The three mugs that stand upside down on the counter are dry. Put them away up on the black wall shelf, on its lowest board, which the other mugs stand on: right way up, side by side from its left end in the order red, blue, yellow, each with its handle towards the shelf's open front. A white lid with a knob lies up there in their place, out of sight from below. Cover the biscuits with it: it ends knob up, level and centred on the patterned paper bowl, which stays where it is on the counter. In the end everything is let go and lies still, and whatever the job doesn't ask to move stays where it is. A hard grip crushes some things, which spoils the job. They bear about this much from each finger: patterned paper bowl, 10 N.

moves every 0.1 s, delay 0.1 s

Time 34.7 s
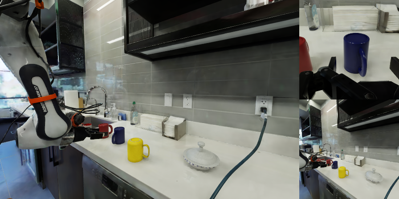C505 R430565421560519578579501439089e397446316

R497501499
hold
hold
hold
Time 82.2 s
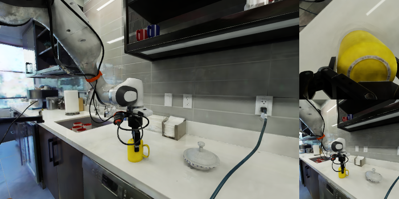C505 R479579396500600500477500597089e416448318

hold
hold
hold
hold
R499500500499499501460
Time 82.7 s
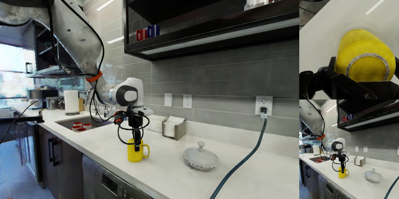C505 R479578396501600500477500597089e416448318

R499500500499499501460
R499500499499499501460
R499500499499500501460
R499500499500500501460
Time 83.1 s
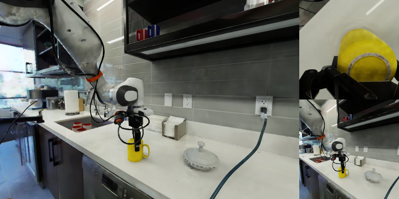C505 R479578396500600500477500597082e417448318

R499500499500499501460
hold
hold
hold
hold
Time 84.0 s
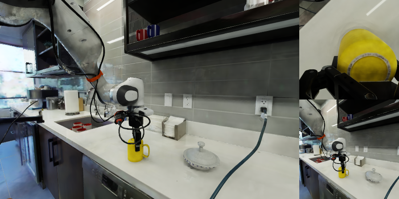C505 R479578396500600499476501597082e417448318

R499486500500513500490
R499486502501517499490
R500487503502517499490
R499488504502516499490
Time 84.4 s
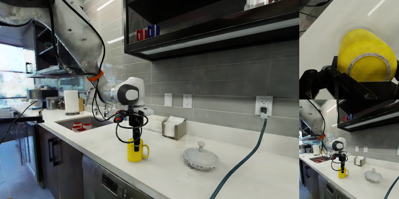C505 R479578395499600498485502599082e417448318

R499490503502514499490
R499492504502513498490
R499494504501510498490
R499497504501508498490
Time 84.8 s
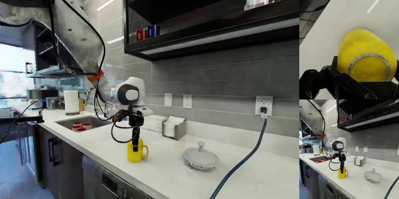C505 R479578395498600498498502600082e417448318

R499499504501505498490
R499501504502504498490
R499501504502503498490
R499501504502503498490
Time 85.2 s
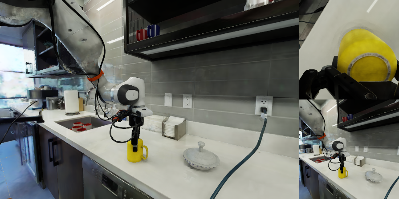C505 R479578395498600498500502600082e417448318

R499501504502503498490
R499501504502503498490
R499501504502503498490
R500501504502503498490
R500501504502502498490
R500500503
hold
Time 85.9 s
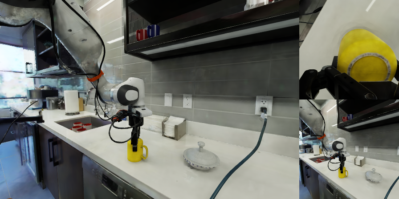C505 R479578396499600499502501600082e417448318

hold
hold
hold
hold
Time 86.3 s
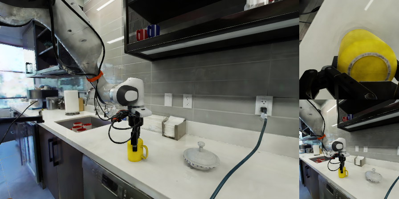C505 R479578396499600500503500600082e417448318

R500499499499499500514
R500499499499499500507
R500499499499499500507
R500499499
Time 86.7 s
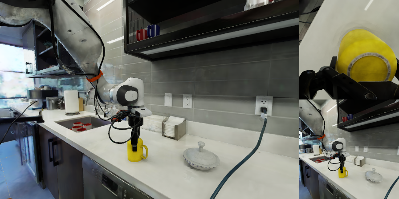C505 R479578396499600500503500600088e417448318

R500499498
hold
hold
hold
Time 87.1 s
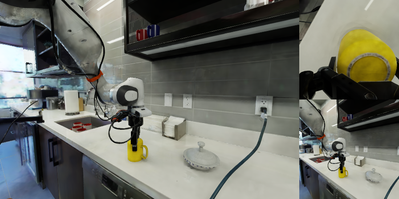C505 R479578396500600500502500600089e417448318

hold
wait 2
R499487499
R500474499
R501454499501501502500
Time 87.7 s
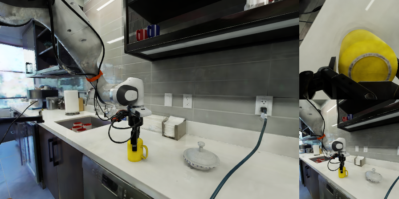C505 R479578396500600499502501600089e416448317

R503438500501502504500
R508434496504509515500
R512436492507515526500
R519460490511518535500
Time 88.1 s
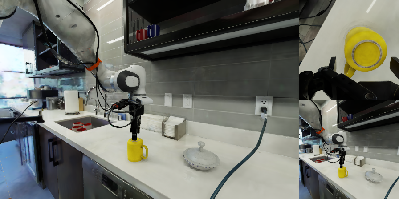C505 R479562393493600499507502600089e412446312

R525484491513519539500
R529507494515519541500
R531521498515519542500
R533527500517518542500
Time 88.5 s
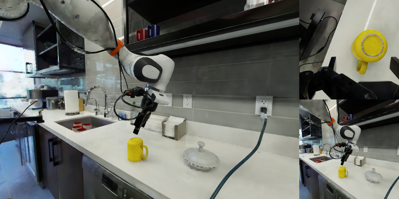C505 R483553385459590515528497596089e419448312

R534528501518518541500
R534525501519518537500
R534522501519517535500
R531519501519515530500
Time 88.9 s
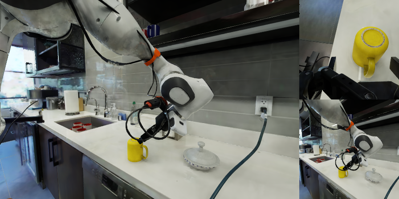C505 R490560380431560540549499587089e440457316

R530516501518514527500
R527514501516512523500
R525512501515511520500
R522510503513509515500
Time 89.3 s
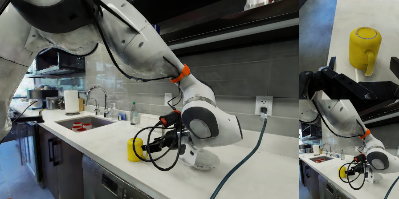C505 R494564378425537555559501581089e453466316

R520508504511507512500
R516505506508505508500
R514503507506504504500
R512502508505503502500
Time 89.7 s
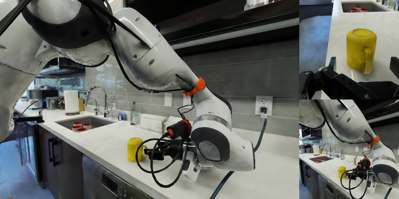C505 R497566376425524561564502577089e460473315

R511501508504502501500
R510501508504502501500
R510502507503502501500
R508503505503502501500
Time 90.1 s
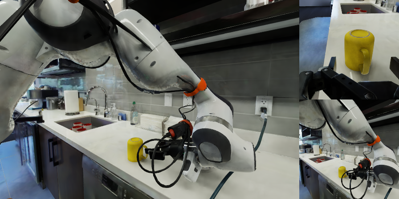C505 R498565378425523562564501577089e461474315

R506503503
R504502501
hold
hold
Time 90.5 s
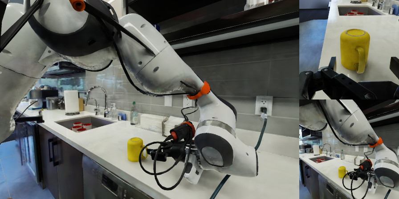C505 R499567378426520564565500576089e462476314

hold
R498499500
R498499500
R498499500
R498499500
R498499500
R498499500
R498499500
R498499500
R498499500
R498500500
R498500499
R498501499
R498501499
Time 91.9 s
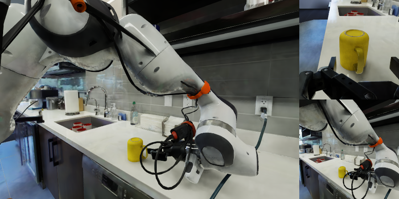C505 R500566379426520564565500576089e462476314

R498501499
hold
hold
hold
hold
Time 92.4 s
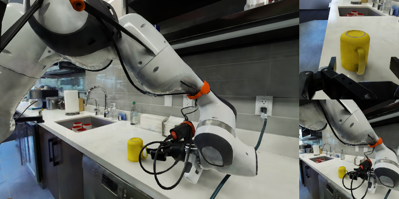C505 R499566379426520564565500576089e462476315

hold
R494507506499499500500
R487512512499498500500
R477519522499496500500
R470524529500495499500
R467526532500495499500
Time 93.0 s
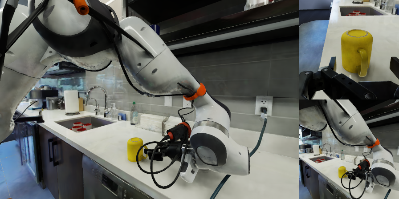C505 R495568382424520562563501577089e461475317

R467526532501496499500
R472523527
R476519523
R483515519
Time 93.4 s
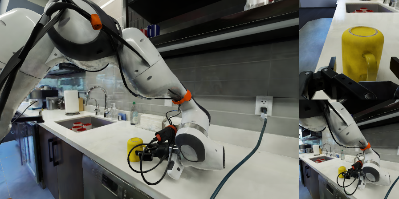C505 R484575390421522557559502581089e460475321

R487512517
R494507512
R499504509
R502502507
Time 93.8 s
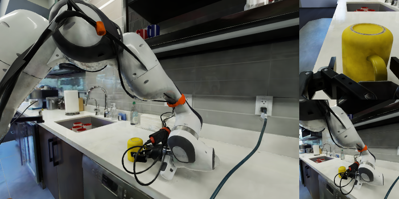C505 R479578393420521557558502581089e459475323

R504501506
R504501506
R503501506
R503501505
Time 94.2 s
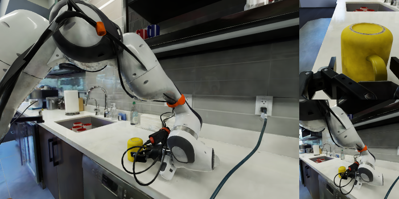C505 R479579394421521558559501581089e459475323

R502501503
hold
hold
hold
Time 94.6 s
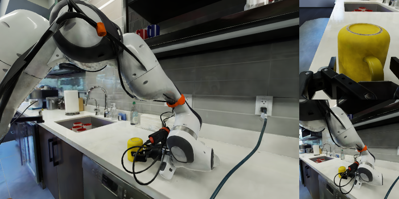C505 R480579395422521558560500580089e459475323

hold
hold
hold
hold
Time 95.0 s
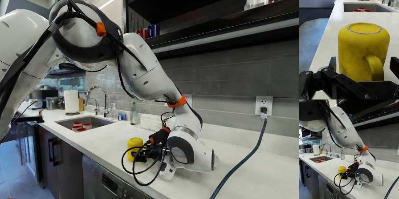C505 R480579395422521559560500580089e460476323

hold
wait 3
R501499500500500500460
R501499500500500500460
R501499500500500500460
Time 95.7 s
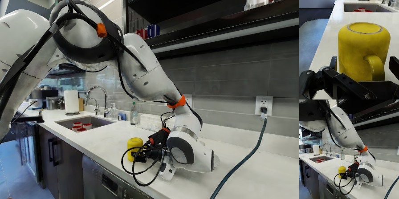C505 R480579395422521559560500580082e460476323

R501499500500500500460
R500499500500500500460
R500499500500500500460
hold
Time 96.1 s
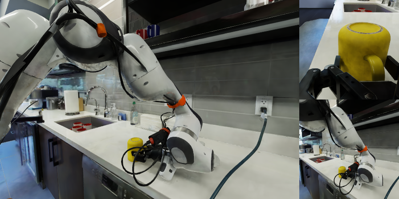C505 R480579395422521559560500580076e459475323

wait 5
R501487500
R501474500
R502453501504500494490
R503433501507500488490
R504413502513499479490
R503401501517499471490
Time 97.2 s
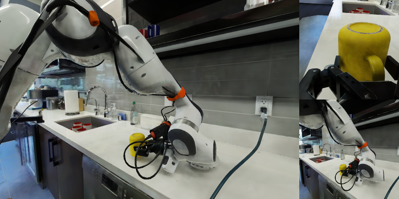C505 R483570396424524560560492580076e455471321

R503397501520500465490
R503401501521501461490
R504407502521502459490
R504412502521502458490
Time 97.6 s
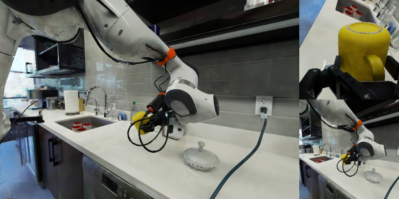C505 R489541399433536565549457575076e439456314

R504416503521502458490
R505418503521502457490
R505418503520503457490
R506418503520503457490
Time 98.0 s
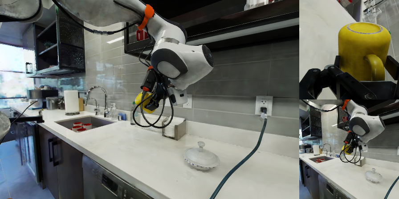C505 R495512400455547576520422560076e418447306

R506417503519504456490
R506417502519504456490
R506416502518504456490
R506416501517505456490
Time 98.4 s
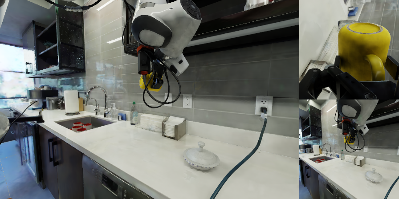C505 R499486402479545586484411543076e403444300

R506415501517505455490
R506414500516506455490
R506413500515507454490
R506412500515508454490
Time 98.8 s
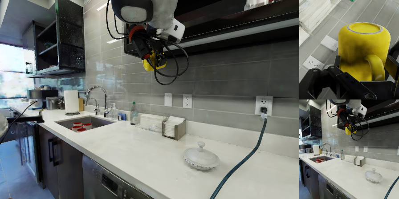C505 R503463402499536593452418531076e392445295

R506411502514509454490
R507409503513509454490
R509409505511511454490
R511408507509512454490
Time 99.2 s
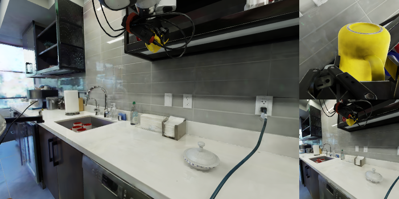C505 R505434403523515596419448527076e385446292

R513411512507514454490
R515413517506515454490
R521432531505515461490
R529451545504514467490
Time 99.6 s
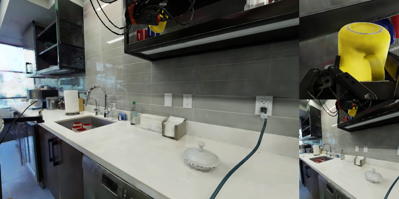C505 R507410405539493592409484537076e387445294

R538478560502509479490
R544495570501506488490
R545502568500503493490
R542501563501502495490
